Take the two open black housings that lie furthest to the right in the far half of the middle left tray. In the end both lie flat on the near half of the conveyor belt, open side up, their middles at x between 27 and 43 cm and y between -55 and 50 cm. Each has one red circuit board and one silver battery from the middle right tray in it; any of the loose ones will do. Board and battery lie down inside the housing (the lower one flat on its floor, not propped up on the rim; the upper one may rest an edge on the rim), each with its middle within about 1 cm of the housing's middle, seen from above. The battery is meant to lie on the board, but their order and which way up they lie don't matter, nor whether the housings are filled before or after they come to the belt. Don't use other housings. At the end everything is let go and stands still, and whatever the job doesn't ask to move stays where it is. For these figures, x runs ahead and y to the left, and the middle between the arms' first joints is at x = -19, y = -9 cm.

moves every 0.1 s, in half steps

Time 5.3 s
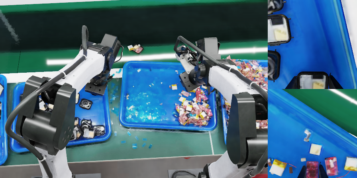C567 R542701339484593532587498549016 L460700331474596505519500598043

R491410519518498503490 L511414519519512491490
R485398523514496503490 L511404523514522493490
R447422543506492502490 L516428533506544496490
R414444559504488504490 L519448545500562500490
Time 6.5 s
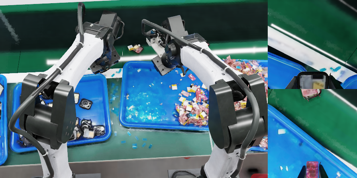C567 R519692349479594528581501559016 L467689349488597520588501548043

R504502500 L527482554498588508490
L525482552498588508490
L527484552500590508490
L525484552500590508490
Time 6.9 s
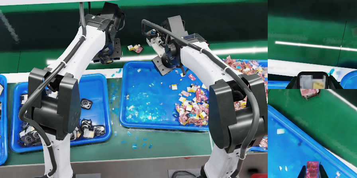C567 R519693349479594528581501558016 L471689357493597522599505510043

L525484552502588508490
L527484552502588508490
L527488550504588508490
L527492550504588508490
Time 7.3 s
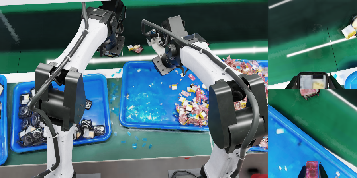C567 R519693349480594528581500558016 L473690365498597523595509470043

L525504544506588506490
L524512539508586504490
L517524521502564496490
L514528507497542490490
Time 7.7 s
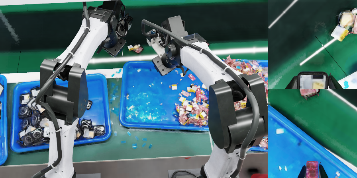C567 R519693349480594528581500558016 L475695369504598522579510439043

L512516501497526490490
L512508499498516492490
L512502499498512494490
L510500499498508496490
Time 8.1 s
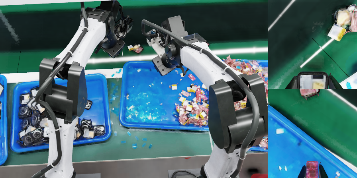C567 R519693349480594528581500558016 L475696369508598520575507434043

L510500501500508496490
L508498500500506498490
L508496500500506498490
L508496500
L508496502
L508498500
L508496502500506498490
L508496502
L508496502
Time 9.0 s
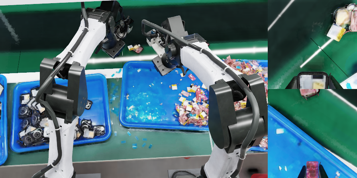C567 R519693349480594528581500558016 L475697369508598519575507434043

L508494502
L508492502
L508492502
L510502503500508494490
L510512503500510492490
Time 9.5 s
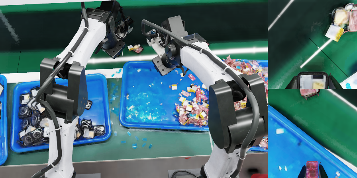C567 R519693349480594528581500558016 L476697369509598519574506433043

L510524503499512490490
L508536500497512490490
L506540496495510490490
L504536494495508490490
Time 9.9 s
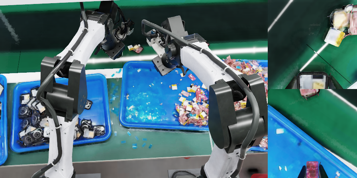C567 R519693349480594528581500558016 L477701369515597518571503429043

L504524494496506492490
L504516496496504496490
L504512496498502498514
L504508496498502498508
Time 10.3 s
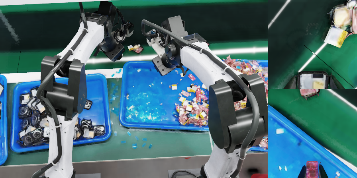C567 R519693349480594528581500558016 L476703369516597517570500429050

L504496498500502498500
L506488500502502496500
L506464504508502496500
L508440508512502495500
L507426510516502495500
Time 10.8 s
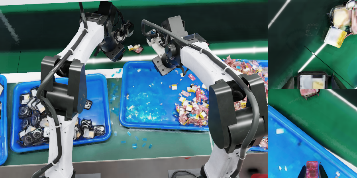C567 R519693349480594528581500558016 L477703369517597517570500429051

L507412512520502493500
L511390513520492495500
L513378509518480497500
L499398490512458497500
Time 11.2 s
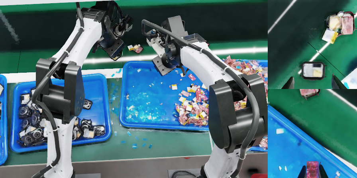C567 R519693349480594528581500558016 L476694369517596521574502432051

L481416477512438499500
L472436458510428497500
L467456452510422497500
L463468450508418498500
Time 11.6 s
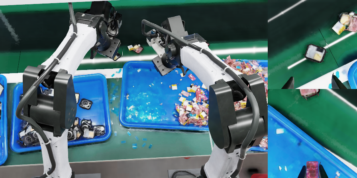C567 R519693349480594528581500558016 L471689363510596528592502460051

L461470448508416498500
L463468452510416499500
L461468452512416497500
L459470451512416499500
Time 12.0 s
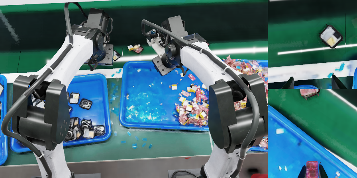C567 R519693349480594528581500558016 L466689355500596529600502494051

L457472447510416501500
L449472449512414501500
L443472449512412501500
L443474447512412503500
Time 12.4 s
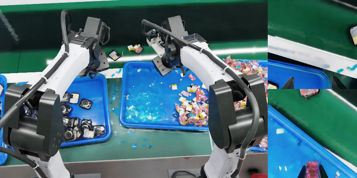C567 R519693349480594528581500558016 L459689346489596527594502534051

L445474449512414503500
L447476447514414505500
L445476449514414505500
L443476447516414505500
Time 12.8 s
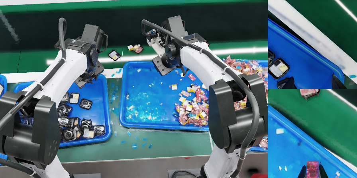C567 R519693349480594528581500558016 L452689336477595519570502572051

L441476448516414505500
L443480447516414505500
L445484449516414507500
L451506451510418509500
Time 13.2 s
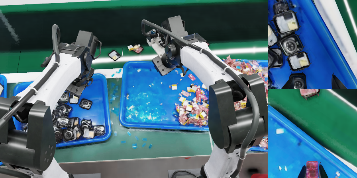C567 R519693349480594528581500558016 L446689328471595511540502592051

L456526457508422508500
L473532474504446502500
L487536485500470496500
L494524492500486498500
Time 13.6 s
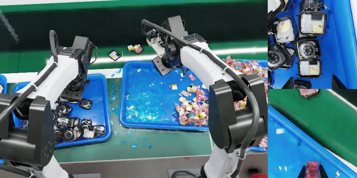C567 R519693349480594528581500558016 L442694324469595502511501599051

L498512494500494498500
L498504496
L498504496
L496502496
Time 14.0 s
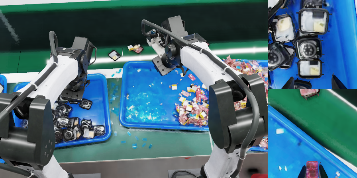C567 R519693349480594528581500558016 L442695323470595502510501599051

L496502496
L496502496
L496502496
L496502496
L496502498
L496500500
L496500500
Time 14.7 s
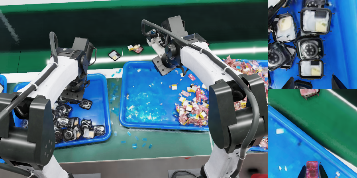C567 R519693349480594528581500558016 L442695323470595501509502600051

L496498500
L496498500
L496498502
L496498502
L496508500502500500500
L496518500502500496500
L494526498500500494500
L496530498498502492500
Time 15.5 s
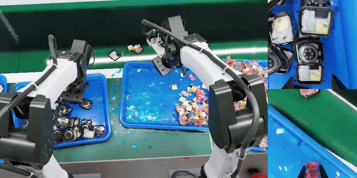C567 R519693349480594528581500558016 L441698323472596503508499600051

L500532492492504494500
L501536486486504497500
L501540484484504499500
L501548480480504499500
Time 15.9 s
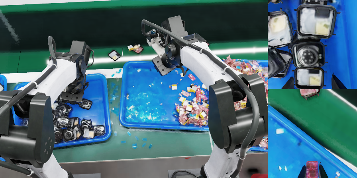C567 R519693349480594528581500558016 L441700323473596502508500600051

L499552478480504499482
L499554476480504499482
L501536488490504497491
L502516494496504498500
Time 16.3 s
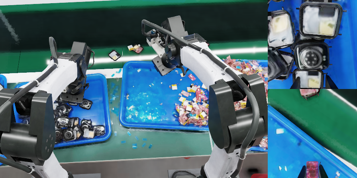C567 R519693349480594528581500558016 L441701322473596500508503600033

L504486504506504496500
L505466510514502495500
L505448516520502495500
L505432520524504495500
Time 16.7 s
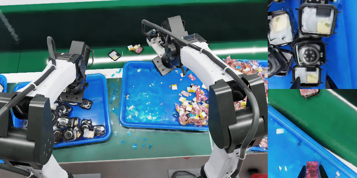C567 R519693349480594528581500558016 L441699323474596503508499600033

L505420524520512495467
L506412526514522497467
L520432539506546498490
L531452552502566500500
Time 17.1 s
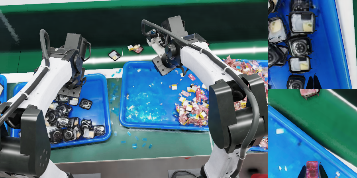C567 R519693349480594528581500558016 L442690326476596511515493599000

L537470556498578502500
L536478562496584502500
L540486561494588504500
L542486561496590504500
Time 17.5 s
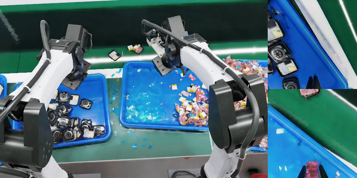C567 R519693349480594528581500558016 L445688335481597516552496585000

L544484563498592506500
L544484563498592506500
L544484561498592506500
L543486557498592506500
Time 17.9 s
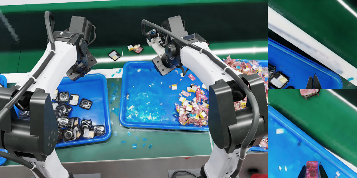C567 R519693349480594528581500558016 L449688343486597519582500557000

L543486557498592506500
L545486559498592506500
L547486559500592506500
L547486555500592508500
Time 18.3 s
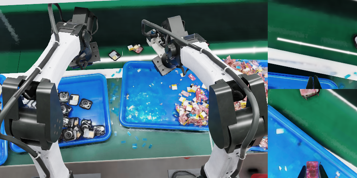C567 R519693349480594528581500558016 L453688352492597522598504520000

L547486553500592508500
L547488553502592508500
L547492553502592506500
L547496551502592506500
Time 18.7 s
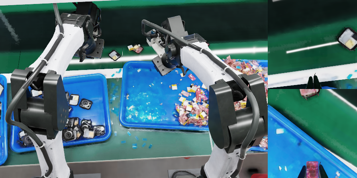C567 R519693349480594528581500558016 L456688359496597523599507485000

L537508548504588506500
L525516546506584504500
L517528525502564498500
L515534509498542492500
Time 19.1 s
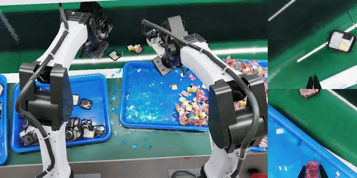C567 R519693349480594528581500558016 L460694365503598521584509447000

L510520503498524492500
L508512498498514494500
L508508498500510496500
L508506498500508496500
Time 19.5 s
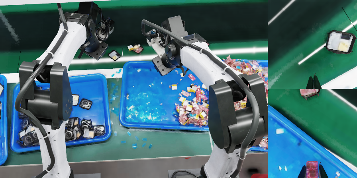C567 R519693349480594528581500558016 L460695365506598521581507442000

L508504498498508496500
L508500500500506496500
L506500502500506496500
L506500502
L506500502
L506500502
L506500502
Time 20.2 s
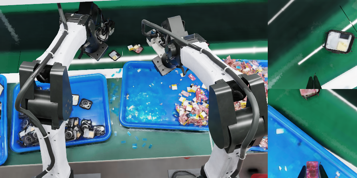C567 R519693349480594528581500558016 L460696364507598520581507442000

L506500502
L504500502
L502498502
L502496502
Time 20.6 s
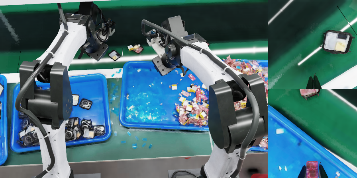C567 R519693349480594528581500558016 L461696364508598520580506440000

L500496504
L500496502
L506450508508494500540
L509404513514486501540
L502408496516464501536
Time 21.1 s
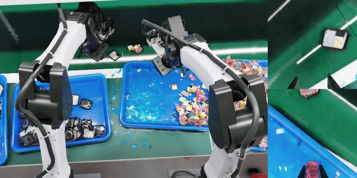C567 R519693349480594528581500558016 L461693364508598519582504443043

L489422481516442499514
L482442459514426499506
L481460449510420497500
R489480511502500502490 L479470447510416497500
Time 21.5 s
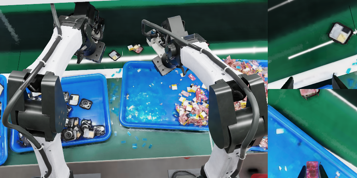C567 R519693349480594528581500558016 L458689357502597523596505472053

R477460521504500502490 L479470449512414497500
R436460538504492508490 L477470451514412499500
R397470552503486512490 L477468451514412499500
R373492555499482514490 L475470446514412501500
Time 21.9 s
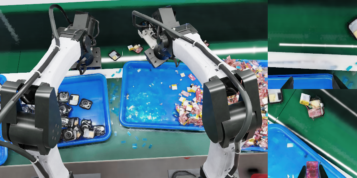C567 R512687355478593529579500561016 L455689349495597523600504508053

R365502550495480514490 L473472444514412503500
R369498552497482514490 L473474446516412503500
R373492553497482514490 L471474446516412503500
R387494545499482514490 L469474446516412505500
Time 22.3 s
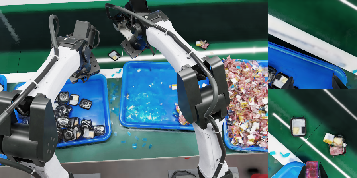C567 R489689364470592524571505570016 L451689339484597521585503552053

R397498542499480512490 L469474444516414505500
R420514529499484510490 L471476444516414507500
R434524526503486510490 L471478444516414507500
R467540508498494502490 L465480446517412509500
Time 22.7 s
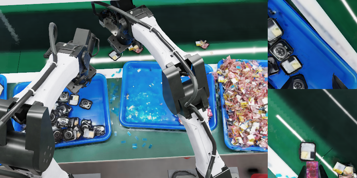C567 R479692370466592522567507574016 L447689330476596514557503582053

R488546499496500496490 L459484445517410509500
R494530498 L463504450513412513500
R494518498 L467522454509414513500
R496516496 L482530471506440506500
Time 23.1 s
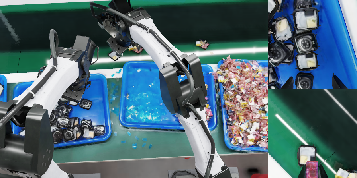C567 R478695370467592522567506574016 L444691323470595505521501598053

R496516496 L491534483502466500500
R496516496 L492522492502484500500
R498516496 L494508496502492500500
R498516496 L494502496502494502500
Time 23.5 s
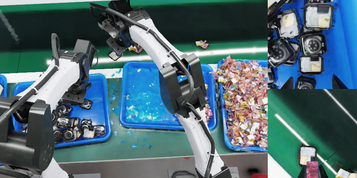C567 R478695370467592522567506574016 L443694321471596502512501599053

R498516496 L494500496
R498516496 L494500496
R498516496 L494500496
R498514496 L494500496
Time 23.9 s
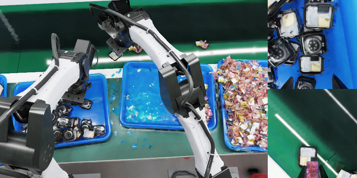C567 R478696370467592522567506574016 L443695321471596502512501599053

R498510496 L494500496
R498504498 L494500498
L494498500
L494498500
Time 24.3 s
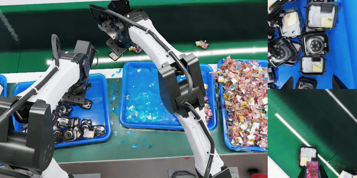C567 R478697370468592521567507574016 L443695321471596502510501599053

L496496500
L496496500
L496496502
L494496502
L494496502
L496496502
L496496502
R496506500502502496504 L496506502502500500500
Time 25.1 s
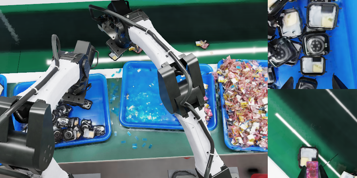C567 R477697369468592521567507574016 L443695321471596502510501600053

R490514497502506494500 L498516502502500496500
R486522495502508492490 L498524500500500494500
R488530493503508490490 L500530498496502492500
R496532496501508490504 L500534492492502496500
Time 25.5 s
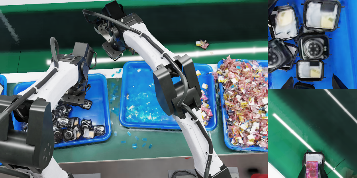C567 R474700368471593523569503573016 L443699321473596503508499600053

R504528500501508490500 L501536486486504497500
R508520502500506492490 L501536484484504499500
R508512504502504496490 L501534486486504501500
R506504504502502498514 L499538484484504501480
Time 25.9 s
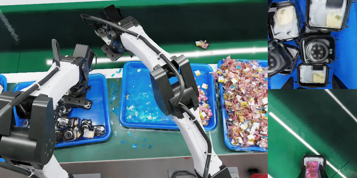C567 R475703368475594523571501571016 L443701321473596501508501600053

R504502502500502498505 L499542482482504501480
R502490502502500500500 L501524482488504499489
R500478504504500502500 L501506488494504498490
R500456506508500504500 L502486494502504496490
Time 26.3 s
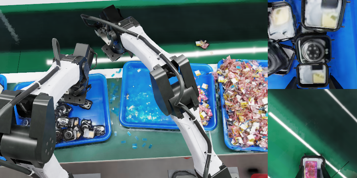C567 R475703368475594524571501571021 L443701322473596501508501600043

R497432510512500507500 L504466500510504497490
R495418512515500509500 L504448506516504495490
R495404512517500509500 L505432516524504495490
R509376517517504511500 L505420520520514495490
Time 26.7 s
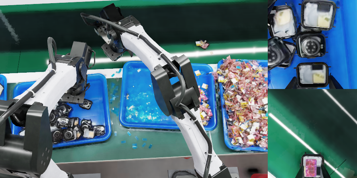C567 R475701369475594525571500571021 L443697322475596507508495600043

R525358522517508511500 L505416522512522497490
R564384504513510511500 L518436535502546500490
R593410489511510513500 L529456552498566500490
R632436474507514510500 L535470558496580502490
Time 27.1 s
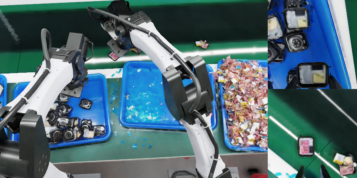C567 R484691366474592529574500567021 L445688328478596515526491596043

R642454470504516508500 L535484558494586504490
R638462464504514508505 L535488558494588504490
R632462466506514508505 L536486560496590504490
R630460466508512508500 L538484564498592504490
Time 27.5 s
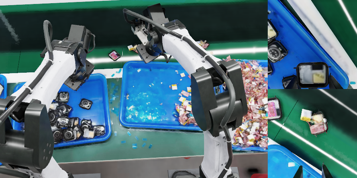C567 R506692361477593529581502558025 L447688334482597517557496582043

R630458466508512508500 L538484564498592506490
R630460466508512508500 L538486560498592506490
R628464466510512509500 L539486558498592506490
R622466463508510508500 L539486558498592506490
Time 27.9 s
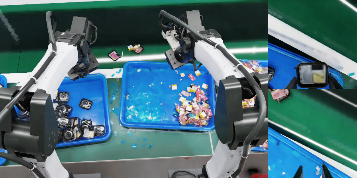C567 R532691353480593531588504547025 L451688343488597520588501548043

R619468461506508508500 L538484560500592506490
R604472468510506509500 L530486560500590508490
R592476473512504507500 L523486559500586508490
R565500480508502506500 L525488558500586508490
